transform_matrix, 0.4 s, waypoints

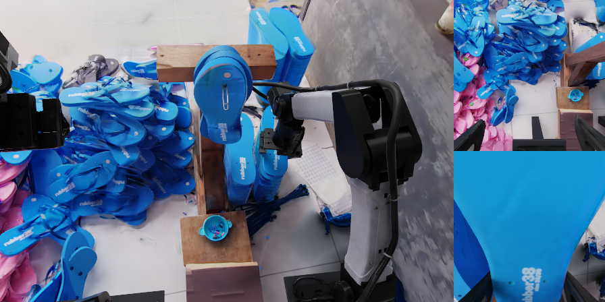R 389 -183 199, 0 -1 -100, -18 -98 1, 70. L 271 285 579, 45 0 -89, 1 -100 1, 92. Camera 23 41 951, 46 -9 -88, -10 -99 5
right matrix: 0.984 -0.178 0.002 0.389 -0.178 -0.984 -0.011 -0.183 0.004 0.011 -1.000 0.199; gripper: 0.070
left matrix: 0.892 0.014 0.451 0.271 0.016 -1.000 0.001 0.285 0.451 0.007 -0.892 0.579; gripper: 0.092

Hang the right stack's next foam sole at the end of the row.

right matrix: 0.880 -0.189 0.437 0.367 -0.172 -0.982 -0.078 -0.174 0.443 -0.007 -0.896 0.257; gripper: 0.029
left matrix: 0.892 0.014 0.452 0.271 0.016 -1.000 0.001 0.285 0.451 0.006 -0.892 0.580
